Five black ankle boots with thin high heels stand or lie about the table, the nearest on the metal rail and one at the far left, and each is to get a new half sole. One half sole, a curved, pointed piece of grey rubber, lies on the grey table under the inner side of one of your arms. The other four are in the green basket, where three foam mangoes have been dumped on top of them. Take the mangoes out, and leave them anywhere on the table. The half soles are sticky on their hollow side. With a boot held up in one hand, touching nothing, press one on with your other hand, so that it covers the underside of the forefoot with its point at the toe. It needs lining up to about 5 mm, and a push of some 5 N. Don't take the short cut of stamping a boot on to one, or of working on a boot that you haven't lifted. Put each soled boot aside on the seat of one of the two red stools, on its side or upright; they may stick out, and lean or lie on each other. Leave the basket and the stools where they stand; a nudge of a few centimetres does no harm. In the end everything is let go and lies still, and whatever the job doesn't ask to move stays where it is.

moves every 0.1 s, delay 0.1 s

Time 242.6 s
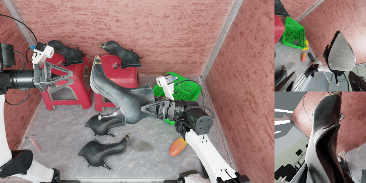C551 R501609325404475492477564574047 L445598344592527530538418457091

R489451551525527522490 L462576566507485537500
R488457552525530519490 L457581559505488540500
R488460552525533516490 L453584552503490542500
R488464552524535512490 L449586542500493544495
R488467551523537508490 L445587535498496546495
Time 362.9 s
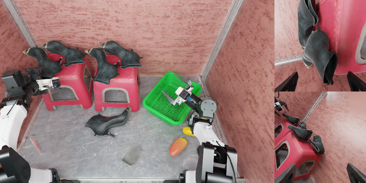C551 R535635371423475559559438551086 L382647393496536593502593464088

L503503495
L502501496
L501501498
hold
hold
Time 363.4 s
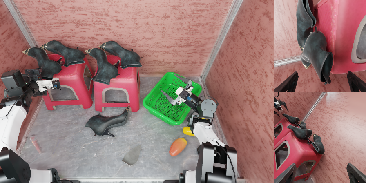C551 R535635371423475559559438551086 L383647392497537593502593463088

hold
hold
L502502489498501498500
L505503479496502497500
L520505463491499484500
L535505453487496473500
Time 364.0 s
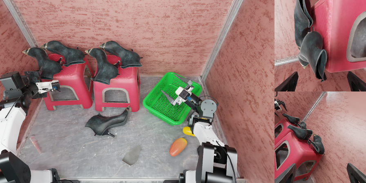C551 R535635371423475559559438551086 L384648386499541591505591459088

L558513461482495463500
L575524473477495457500
L583535483471494457500
L580537486467490460500
L576533483466486466500
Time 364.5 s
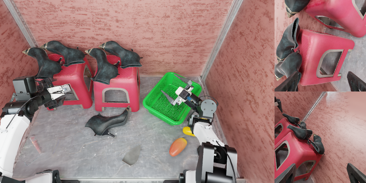C551 R535635371423475559559438551086 L414654375522559578541567438088

L574532480465484470500
L571532473465481476500
L569531470465480481500
L566531463465478487495
L563530459466477492495
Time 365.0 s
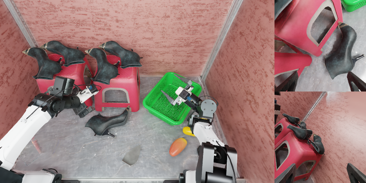C551 R535635371423475559559438551086 L448667363536579549560521423087

L558530453469476497500
L554530449471475501500
L548531445475474505500
L545531443478474508500
L541534440483474510500
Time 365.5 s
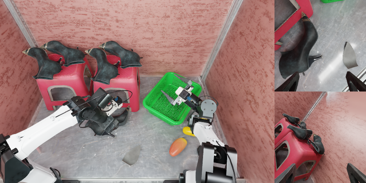C551 R535635371423475559559438551086 L474679339529593523573494432084

L538536440487475511500
L536543445493479509500
L537549451497483507500
L523553468500488507500
L510556481501493507500
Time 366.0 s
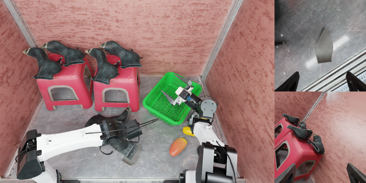C551 R535635371423475559559438551086 L490696313516598513582494443084

L497544494502495507500
L493530502503496506500
L497516504503497504500
L498509505503498503500
L497508504503498504500
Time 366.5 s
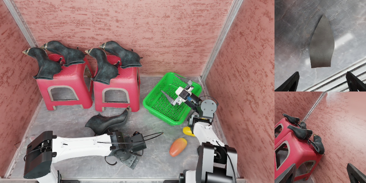C551 R535635371423475559559438551086 L489706311511599512584497446084

L496508503502499504500
L495508503502499505500
L495508503502499505500
L495507502502499505500
L497504502502499503500
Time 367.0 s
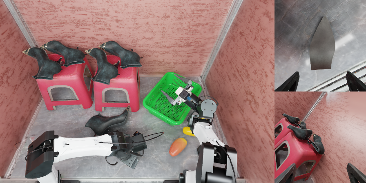C551 R535635371423475559559438551086 L489708312510599513585499447084

hold
hold
hold
hold
hold
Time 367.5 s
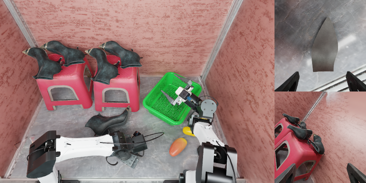C551 R535635371423475559559438551086 L489709312508598515585501448084

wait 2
L502502500500499498500
L505505500501498497500
L506511499502498496500
L506516498503497495500
L505520498503498496500
L505520498503498496500
L506520500502499496500
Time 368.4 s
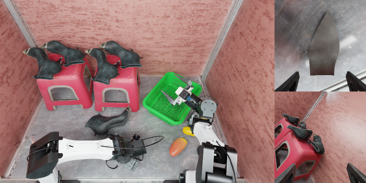C551 R535635371423475559559438551086 L488714310509598517586501449084

L506520501501499497500
L505518502
L503516502
L501512501501500499500
L500509501
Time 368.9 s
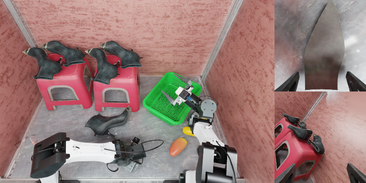C551 R535635371423475559559438551086 L488722310509598517586501450084

L501505502
L501503501
L502502501500500499495
L501502501500500499495
L501502501500500499493
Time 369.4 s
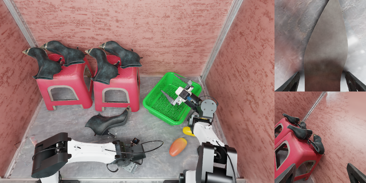C551 R535635371423475559559438551086 L488723310509598517586501450080

L502501501500500499493
L501501501500500499493
L500501501500500500493
L500501500500500500493
L499501500500500500493
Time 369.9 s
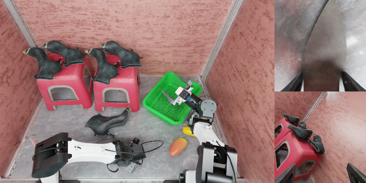C551 R535635371423475559559438551086 L489723310510598518586500450068

L499501500500500500493
L499501500500500500493
L498501500500500501493
L498501500500500501495
L498501500500500501495
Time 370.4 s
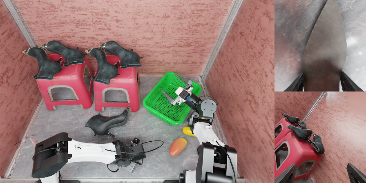C551 R535635371423475559559438551086 L489723310510598518586500450062

L499501499500500500506
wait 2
L498501500
L498501500
L498501500
L498501500
L498501499
L498501499
L498501499
R494503497492495505500 L491493498499500504500
R489505495484491511500 L485485496498500507500
R479510489474484517500 L480465497497501508500
R471515483466478521500 L476447497495503509500
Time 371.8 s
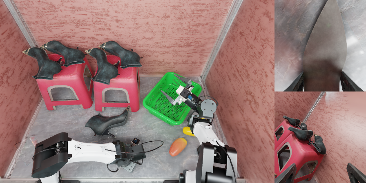C551 R534635371422475558561448560086 L486722309506598516586504450062

R466519478461475522500 L492432513491499490500
R467520476459474522500 L508425529487493471500
R468520475457475521500 L513436545487488459500
R470519473457475520500 L518449551489486453500
R471519472455475518500 L520458549492489450500
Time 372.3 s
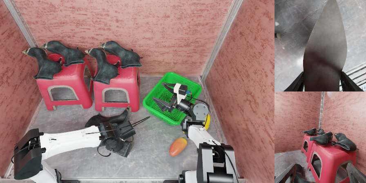C551 R521642363413478545546501589086 L483701324529595508591475466062

R472518471455475517500 L521457548496492448500
R472518470455476515500 L522442547502497445500
R472518470454476514500 L521427546508499442500
R470519473455478512500 L517411537514505441500
R469518476456481511500 L512402527519510443500
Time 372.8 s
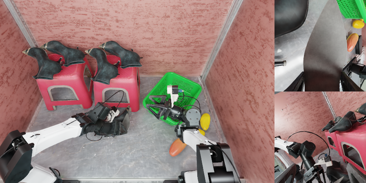C551 R512648355407480532518552584086 L481695341569571512572433483062

R465514484468486507500 L510396510523518448500
R464510492479491504500 L508394496526523452500
R471502497489495502500 L507404483525524462500
R478497500495497501500 L505417475524523470500
R488493503 L504435477520518479500
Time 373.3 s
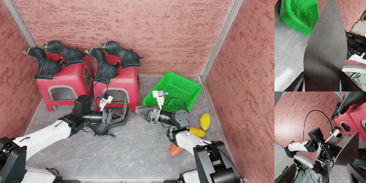C551 R498653348404483520499577563086 L482670347596526510527410465062

R494494503 L502451481516513485500
R497497502 L500465487512509490500
R497497501 L499472490510506493500
R497497501 L499475492509505494500
R497497501 L499475493508504494500
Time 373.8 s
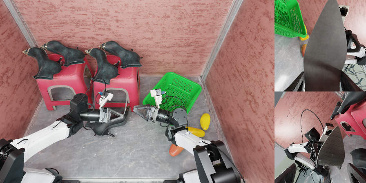C551 R497652349404483520499579562086 L483662343599514501513411456062

R498496500 L499475493508504494500
R499497500 L499476494509504494500
R499498500 L499479495508503495500
L499484497506502497500
L499491500503501498500
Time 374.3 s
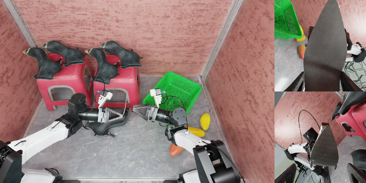C551 R496651349404482520499578563086 L483658341599510499508413451062

L500494501
L500496502
L501497502
L501499502
hold
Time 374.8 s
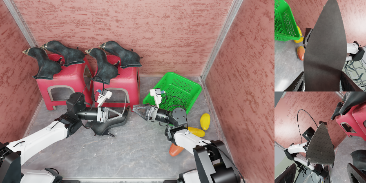C551 R496651349404482520499577563086 L483655341600509498506415449062

L500502501
L500502501
L500503501
L500502501
L500502501
L500502501
L500502501
L500502501
L500502501
L500502501
L500502500
R497499499500498500500 L500502500
R493498499501495500500
R486498503500494499500 L500502500
R482497506500494499500
R481496503500495499500
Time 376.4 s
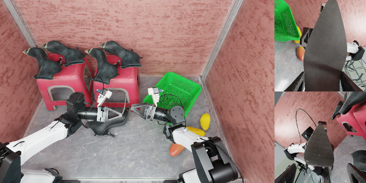C551 R492650351403482516497577563086 L483655341600509498506415449062

R482498501500497499500
R487500499
R491500500500499500500
R496500502
R499500502
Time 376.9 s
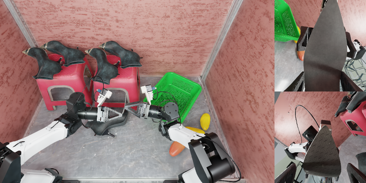C551 R487649350402483512494577563086 L483655341600509498507414449062

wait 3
R500499501
R499499502
R499498502
R499498502
hold
hold
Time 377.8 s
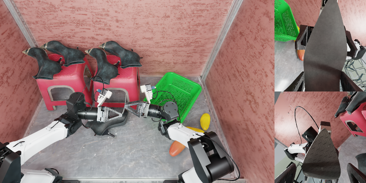C551 R487649351402482513494577564086 L483655341600509499507414449062

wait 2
R499501500500500499495
R499501500500500499495
R500501500500500500493
R500501500500500500493
R500500499500500500493
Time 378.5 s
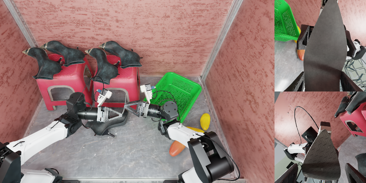C551 R486649351402483513495577564077 L483656341600509499507414449062

R500500499500500500493
R500500499500500500493
R501500500500500500493
R501500500500500500493
R500500500500500500493
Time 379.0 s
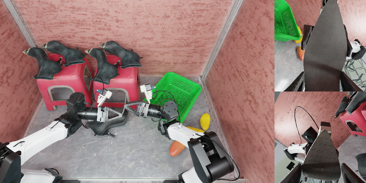C551 R486649351402483513495577564065 L483656341600509499507414449062

R500500499500500500493
R501500500500500500495
R501500500500500500495
R500500500500500500506
hold
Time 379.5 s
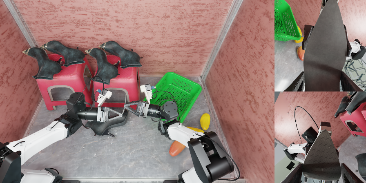C551 R486649351402483513495577564064 L483656341600509499507414449062

hold
hold
R501500500500500500514
R500500499500500500511
R500500499500500500507
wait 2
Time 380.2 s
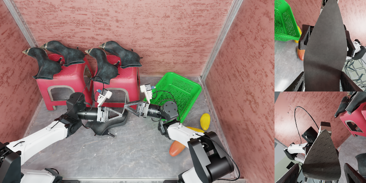C551 R486649351402483513494577564076 L483656341600509499507414449062

hold
R501500499
hold
hold
R501500499
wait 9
R500500500500500500495
R500501500500500500495
R500501500500500500493
R500500500500500500493
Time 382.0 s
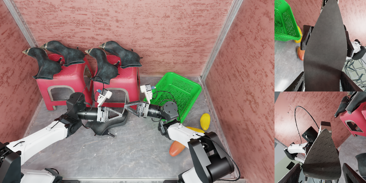C551 R487649351402483513495577563070 L483656341600509499507414449062

R500500500500500500493
R500500500500500500493
R500500500500500500493
R500499500500500500495
R500499500500500500495
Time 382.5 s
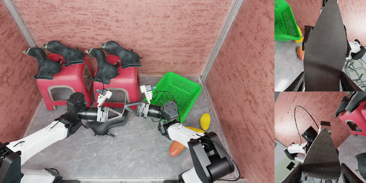C551 R487649351402483513495577563065 L483656341600509499507414449062

R500499500500500500506
hold
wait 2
L501500500500500500533
L500500500500500500533
L500500500500500500519
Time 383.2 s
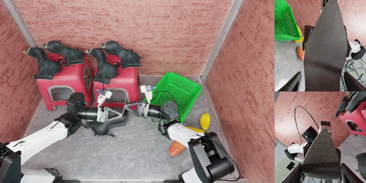C551 R487649351402483513495577564065 L483656341600509499507414449085

hold
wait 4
L491501496499503501500
L481502491498505501500
L461503492496505501500
L445502491495504500500
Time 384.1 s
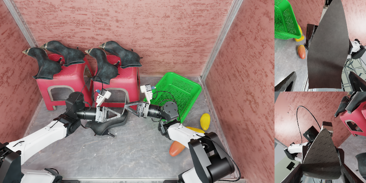C551 R487649351402483513495577563065 L480657342599510497507413451094

L434513504488494501500
L430526515480486502500
L432545520471480502495
L435555520465477501495
L439564514463476498493
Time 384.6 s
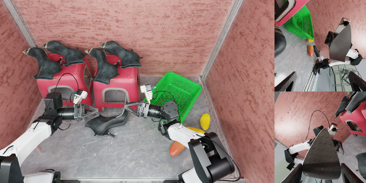C551 R487649351402483513495577563065 L452665351598513517518406472091

L440566510463476496500
L447566507472478496500
L453564507480481496500
L473556501487488497500
L486545499493494498500
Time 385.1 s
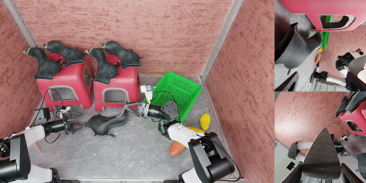C551 R487649351402483513495577563065 L429693356589522540514403520086

L497527498497498499500
L499516499498500500500
L500507499
L500503500
hold
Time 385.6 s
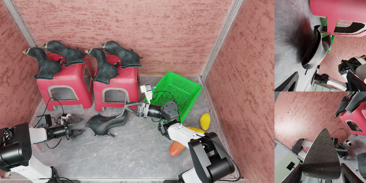C551 R487649351402483513495577563065 L427703355588523541512405528086

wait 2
L501505501500500502500
L502510501499501504500
L506516503499502506500
L509519504498504507500
L515514507498507505500
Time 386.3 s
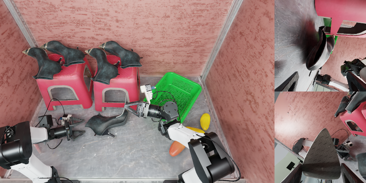C551 R487649351402483513495577563065 L428708354588528539517406530086

L518507509500508503500
L521503509500509502500
L523502507500510501500
L523501509500510500500
L523501508499510500500
